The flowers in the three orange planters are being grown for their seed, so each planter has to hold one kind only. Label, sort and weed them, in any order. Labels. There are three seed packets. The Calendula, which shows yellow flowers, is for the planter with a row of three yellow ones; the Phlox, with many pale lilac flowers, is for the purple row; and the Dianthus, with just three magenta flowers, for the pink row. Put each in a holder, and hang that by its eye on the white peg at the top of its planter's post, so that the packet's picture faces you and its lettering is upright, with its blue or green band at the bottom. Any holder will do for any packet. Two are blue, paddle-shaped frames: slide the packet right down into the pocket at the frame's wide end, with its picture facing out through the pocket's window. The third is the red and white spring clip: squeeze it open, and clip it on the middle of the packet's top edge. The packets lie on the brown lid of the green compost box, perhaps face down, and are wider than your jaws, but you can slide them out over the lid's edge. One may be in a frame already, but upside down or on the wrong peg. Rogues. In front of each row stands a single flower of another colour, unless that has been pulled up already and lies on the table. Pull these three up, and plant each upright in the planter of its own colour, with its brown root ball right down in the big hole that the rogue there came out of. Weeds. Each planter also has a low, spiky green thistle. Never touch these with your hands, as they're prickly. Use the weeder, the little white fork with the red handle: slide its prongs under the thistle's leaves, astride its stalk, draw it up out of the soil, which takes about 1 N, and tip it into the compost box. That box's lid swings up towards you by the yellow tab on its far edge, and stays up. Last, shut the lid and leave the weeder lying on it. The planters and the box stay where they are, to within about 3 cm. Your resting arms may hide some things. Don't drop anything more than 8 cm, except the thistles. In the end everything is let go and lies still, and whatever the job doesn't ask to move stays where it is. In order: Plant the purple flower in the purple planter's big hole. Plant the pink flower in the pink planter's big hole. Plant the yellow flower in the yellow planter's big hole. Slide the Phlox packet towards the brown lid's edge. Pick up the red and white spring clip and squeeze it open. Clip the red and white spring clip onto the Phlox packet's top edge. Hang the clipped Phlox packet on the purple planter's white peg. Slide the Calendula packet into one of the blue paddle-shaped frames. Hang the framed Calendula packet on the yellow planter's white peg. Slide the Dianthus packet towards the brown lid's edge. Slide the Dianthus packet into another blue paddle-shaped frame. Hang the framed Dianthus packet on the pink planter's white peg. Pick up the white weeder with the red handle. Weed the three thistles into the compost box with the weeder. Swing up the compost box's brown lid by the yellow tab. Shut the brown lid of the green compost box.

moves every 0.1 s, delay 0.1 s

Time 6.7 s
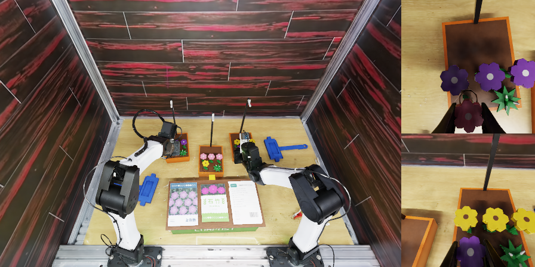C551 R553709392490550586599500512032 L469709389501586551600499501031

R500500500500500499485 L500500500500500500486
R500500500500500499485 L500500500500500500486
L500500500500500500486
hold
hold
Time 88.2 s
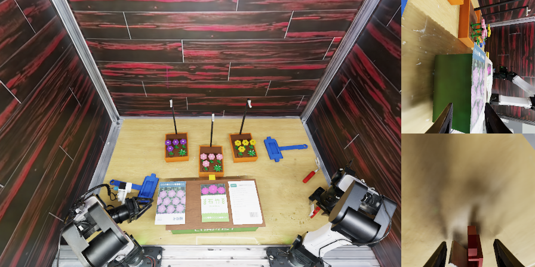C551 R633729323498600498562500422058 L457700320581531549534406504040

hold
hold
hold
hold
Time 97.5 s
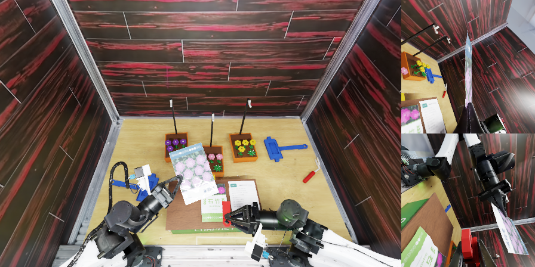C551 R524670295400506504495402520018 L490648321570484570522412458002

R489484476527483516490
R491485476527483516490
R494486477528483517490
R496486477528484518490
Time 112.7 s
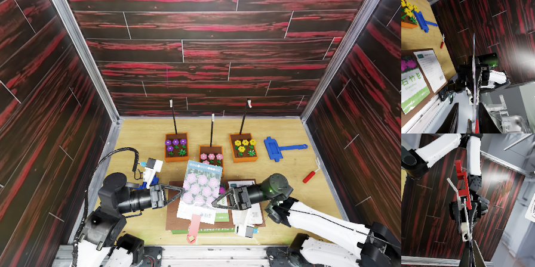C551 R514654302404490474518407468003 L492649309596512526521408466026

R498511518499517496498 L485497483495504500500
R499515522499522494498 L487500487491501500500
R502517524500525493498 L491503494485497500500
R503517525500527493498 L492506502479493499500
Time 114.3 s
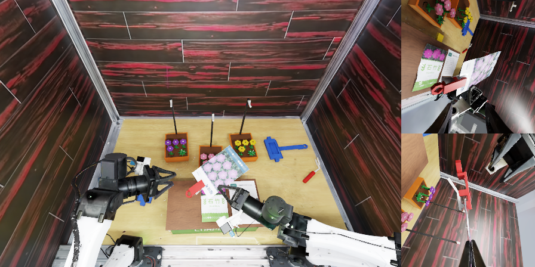C551 R521665321421506561474407475003 L484655324582542538528411537042

R516504523501530499498 L508517526471491504505
R516502521501530500498 L508517522471492505500
R516498519501530501498 L507516519471493504500
R516494519501529503498 L507515515471493504500
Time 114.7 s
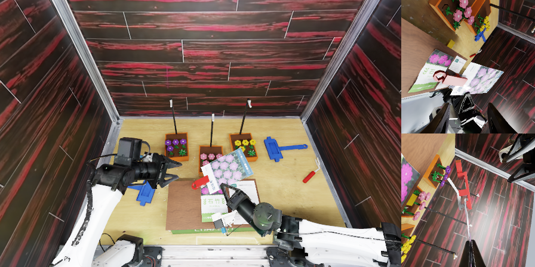C551 R525672326443513581458411485003 L487662335577557529530428562047

R513491518501529503498 L507514511470494503500
R510493516501528502498 L508514508469495503500
R504496514501526501498 L508513506468495503500
R502499513501524499498 L508512504467495502500
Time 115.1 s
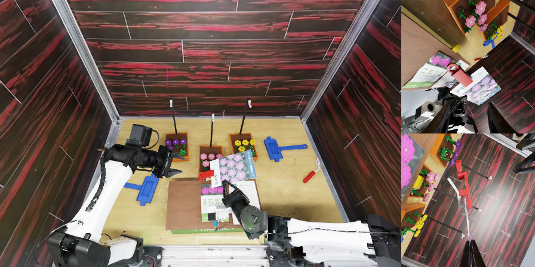C551 R526673330466514593452412495003 L490665343574565518528446579047

R502499513502521499498 L508511502466494502500
R503497511502519500498 L508511500466494501500
R504496508502514501498 L511512500466494500500
R503495505502510502498 L513512501466494499500
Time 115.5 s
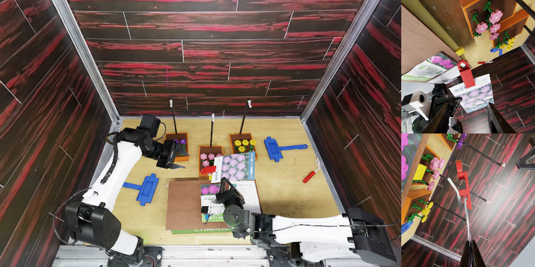C551 R526674333482514598448414503003 L492668348572569507526464590047

R502496503502506503498 L516514500472495499500
R500496502501504502498 L517514497479497500500
R498496502501502503498 L516512494484498500500
R497496501501502503498 L514508496488498499500
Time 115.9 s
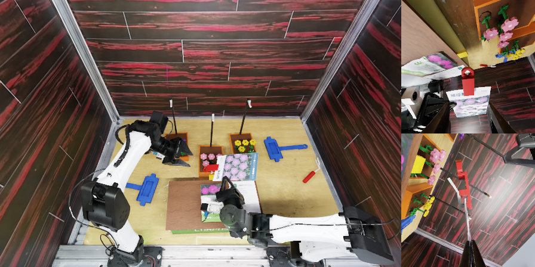C551 R528674334488513598448414505003 L496673351572570496523482595047

R496496501501501503498 L511508499490498499500
R496495501501501503498 L509507499490498499500
R497495501501500503498 L509507496490499499500
R498496500 L509508493490499500500
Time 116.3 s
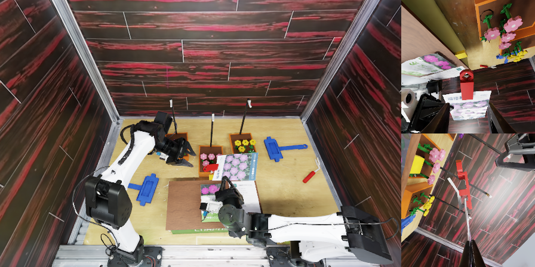C551 R527673334489512599450414505003 L499676352572570495523484596047

R499498500 L510508492491499500500
L510509491491499500500
L507510490490499500500
L504509490490499500500
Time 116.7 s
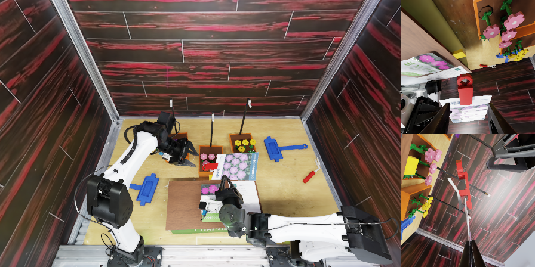C551 R527673334489511599451413504003 L501676353572569495523483596047

L502507491490499501500
L501506490490499501500
L501506490490499501500
L501506490490499501500
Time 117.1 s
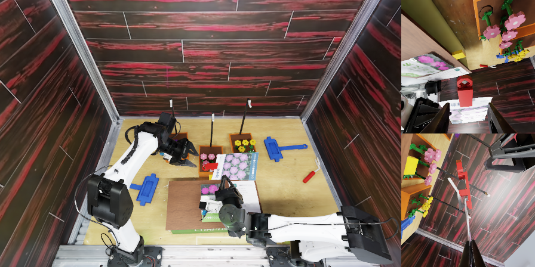C551 R527672334489511599451413504003 L502677353572569495523483596047

L501506491491499500500
L501504492492499500500
L500502494495499500500
L500501496497500500500
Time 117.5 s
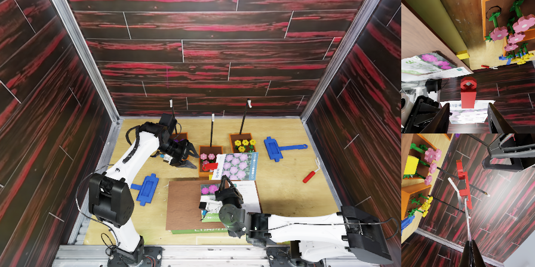C551 R527672334489511599451413504003 L502678351572569492522489597047

L500501498
hold
hold
hold
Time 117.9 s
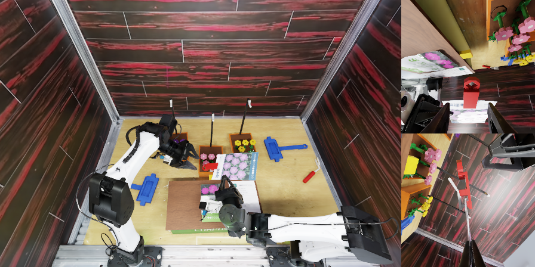C551 R527672334489511599451413504003 L502678350572569490522492597047

hold
L504504501501502495500
L508508500501505490500
L508507501502504491500
L506502504503503493500
L504497506505502495500
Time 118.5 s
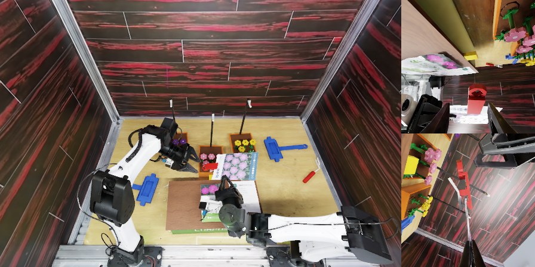C551 R527672334489511599451413504003 L504681349575564485524494597047

L503496506505501496500
L506502505504501497500
L509507505503501498500
L511508504
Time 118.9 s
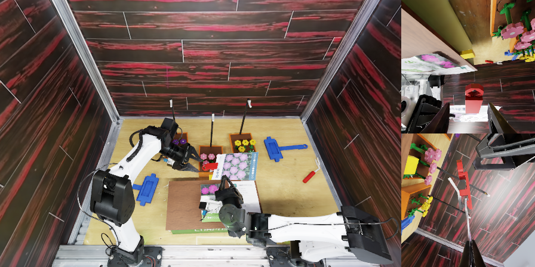C551 R527672334489511599451413504003 L505681349577562486525491596047

L509505505
L507504505
L506504506
L507505504
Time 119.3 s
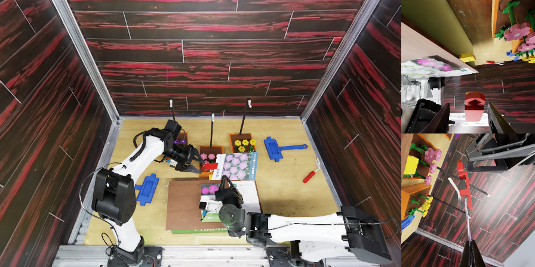C551 R527672334489511599451413504003 L507684349577562485526491596047

L508505504
L508505505
L507504505
L504503506
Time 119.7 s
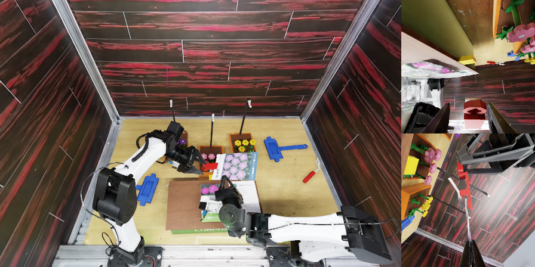C551 R527673334489511599451413504003 L509686349577562485526491596047

L502501505
L501500505
L501500504
L500500504
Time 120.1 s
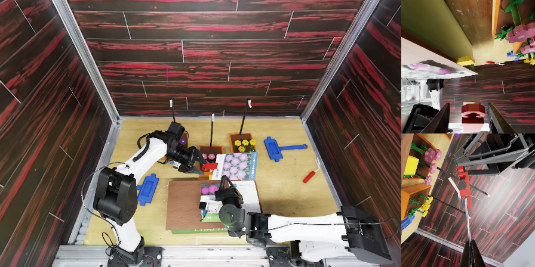C551 R527673334489511599451413504003 L510686349577562485526491596047

L500500503
L500500502
hold
hold
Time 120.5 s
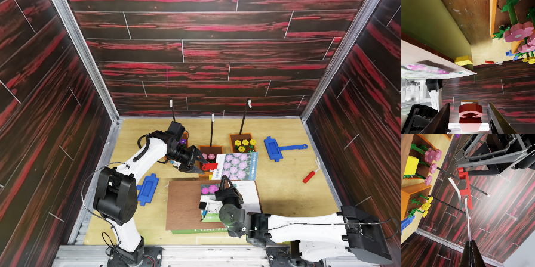C551 R527673334489511599451413504003 L510686350578561486525489596047

hold
hold
L499501500500499501467
L499501500500500501467
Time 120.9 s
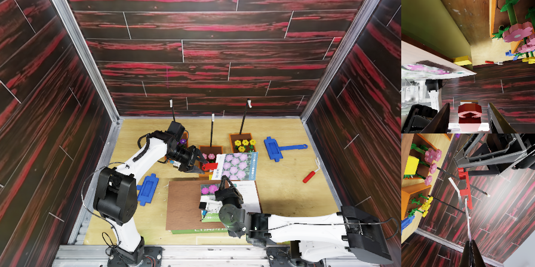C551 R527673334489511599451413504003 L510686350578562486525489596040

L499500500500500500482
L500499500501500500490
L500499500501500500490
L500499500501500500490
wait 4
R500500500500501500530
R500500500500501500530
